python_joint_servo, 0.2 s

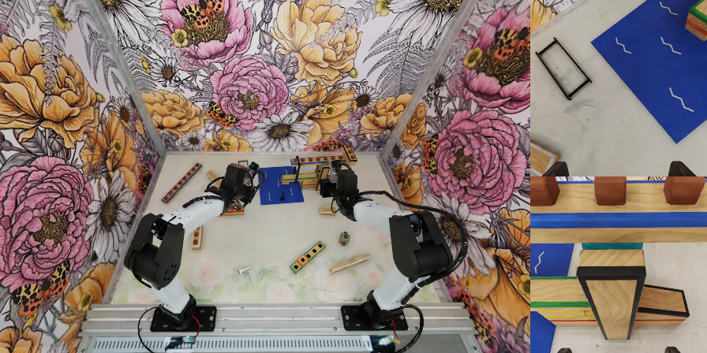R joints 12 99 53 16 5 4, 476 -216 118, 86 10 -49, 11 -99 -1, 55. L joints -25 97 65 -10 -5 13, 433 115 137, 71 -25 -66, -50 -84 -21, 59. Camera -124 54 866, 64 -1 -77, -1 -100 1
right.servo_j([0.214, 1.720, 0.921, 0.284, 0.084, 0.063])
right.gripper.move(0.055)
left.servo_j([-0.440, 1.696, 1.141, -0.173, -0.079, 0.229])
left.gripper.move(0.059)

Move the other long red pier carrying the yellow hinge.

right.servo_j([0.220, 1.707, 0.918, 0.256, 0.090, 0.067])
right.gripper.move(0.056)
left.servo_j([-0.346, 1.815, 1.359, -0.655, -0.044, 0.666])
left.gripper.move(0.058)
